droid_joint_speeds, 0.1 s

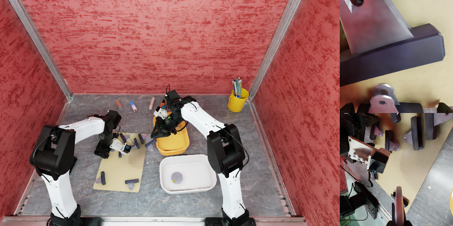R joints 28 120 103 -60 -44 19, 341 6 153, -18 68 -71, 18 -69 -70, 7. L joints -15 113 72 -50 -12 87, 340 246 23, 4 20 -98, -97 23 0, 79. Camera -128 -62 888, 63 0 -77, 0 -100 0

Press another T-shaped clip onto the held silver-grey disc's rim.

[0.00, 0.00, 0.00, 0.00, 0.00, 0.00, 1.00, 0.00, 0.00, -0.01, 0.01, 0.00, 0.01, 0.13]
